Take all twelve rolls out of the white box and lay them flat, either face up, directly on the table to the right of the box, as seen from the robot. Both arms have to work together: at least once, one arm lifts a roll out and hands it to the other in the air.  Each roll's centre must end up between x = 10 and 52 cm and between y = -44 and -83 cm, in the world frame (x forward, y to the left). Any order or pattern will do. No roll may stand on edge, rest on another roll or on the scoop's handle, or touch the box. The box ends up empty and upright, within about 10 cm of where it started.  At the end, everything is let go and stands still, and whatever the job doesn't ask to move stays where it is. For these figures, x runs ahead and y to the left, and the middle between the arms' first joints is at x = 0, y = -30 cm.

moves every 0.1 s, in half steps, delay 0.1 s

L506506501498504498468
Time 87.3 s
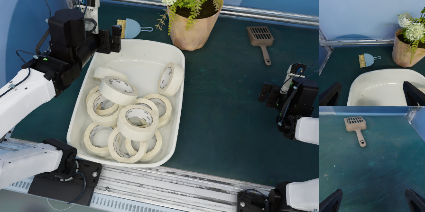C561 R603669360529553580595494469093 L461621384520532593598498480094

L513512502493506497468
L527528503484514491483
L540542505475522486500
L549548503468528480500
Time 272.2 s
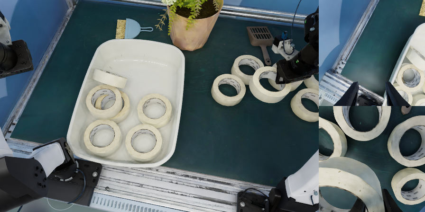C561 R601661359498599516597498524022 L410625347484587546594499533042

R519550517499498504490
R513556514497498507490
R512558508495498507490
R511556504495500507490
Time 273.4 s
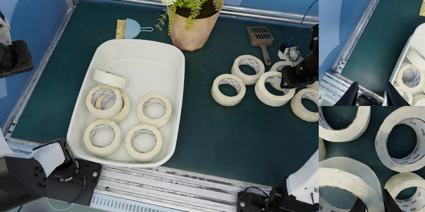C561 R606669361499598518597497523022 L410625347484587546594499533042

R492532502495498507490
R492532500495498507490
R492532500493498507490
R492534500493498507490
R491532498493498507490
R492532500495498507490
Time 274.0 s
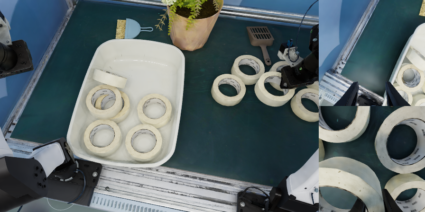C561 R606670361499598518597497523022 L410625347484587546594499533042

R492530500495498507490
R492530500495498507490
R491530498493498507490
R491530498493498507490
R491530498493498507490
R491530498493498507490
R491530498493498507490
R493526497495498507490
R496514499
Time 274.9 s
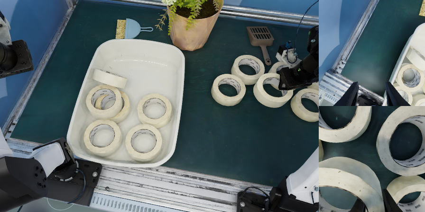C561 R605673361497599515597499523022 L410625347484587546594499533042

R498504500
hold
hold
R500508500500498498490
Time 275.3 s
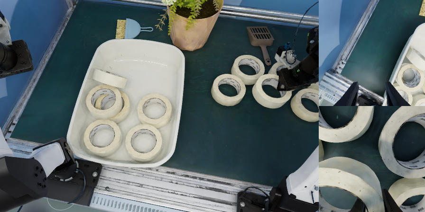C561 R605673361496599515597500523022 L410625347484587546594499533042

R500514498
R500520498
R499522496499500496490
R500522500
R502522500
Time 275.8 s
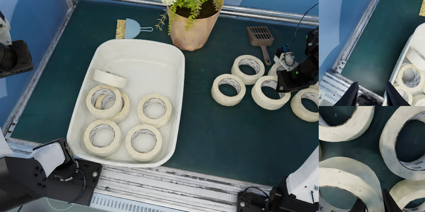C561 R605675360496599515597500524022 L410625347484587546594499533042

R504520501
R504522501
R504522501
R504524501
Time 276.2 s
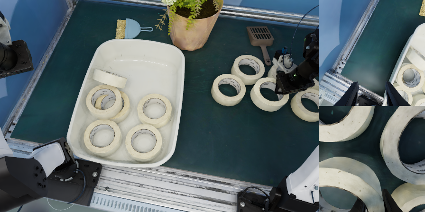C561 R605678360496599516597500524022 L410625347484587546594499533042

R504522499
R504522499
R504522499
R504522499
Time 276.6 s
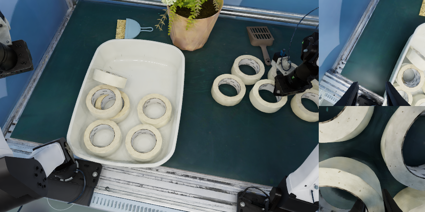C561 R605681360496599516597500523022 L410625347484587546594499533042

R504522499
R504522499
R504522499
R504522499
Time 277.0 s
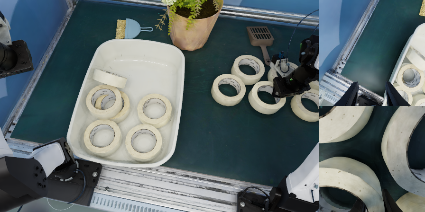C561 R605684361496599516597500523022 L410625347484587546594499533042

R504522497
R504522497
R504522497
R500500500500500500490
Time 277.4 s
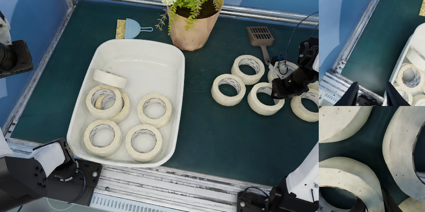C561 R605685360496599516597500523022 L410625347484587546594499533042

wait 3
R498500500500500500517
R500500500500500500517
R500500500500500500514
hold
hold
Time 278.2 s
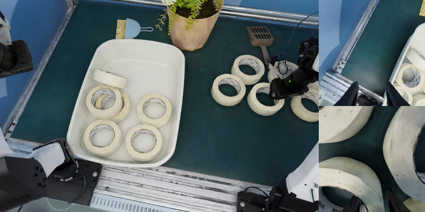C561 R604685360496599516597500524037 L410625347484587546594499533042

hold
R502496500
R502490502
R503468504
R503446504
R501420506
R496404501
R474402501504494499500
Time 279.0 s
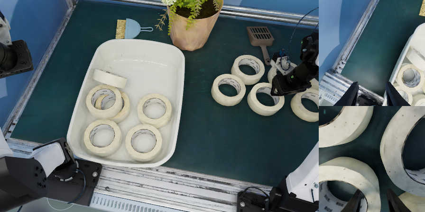C561 R605680362495599516597501524037 L410625347484587546594499533042

R450408503504488499500
R422432507504480501500
R408450509507478503500
R408462507507478503500
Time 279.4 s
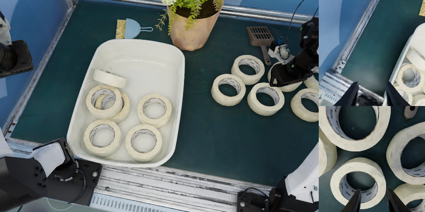C561 R595669364494598518594500533037 L410625347484587546594499533042

R440468505507486503500
R440468503509488502500
R434468505509486502500
R418464506511482502500
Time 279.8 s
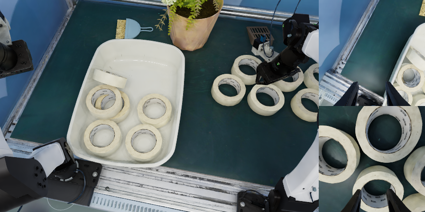C561 R585667365491598519591500542037 L410625347484587546594499533042

R429468503511484502500
R431470501511486504500
R431468501511486506500
R418468499513484506500
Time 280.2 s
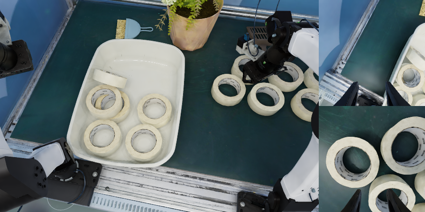C561 R573665366488597520586500551037 L410625347484587546594499533042

R431472499511486504500
R428472495511484506500
R429472491511486506500
R417470489511482506500
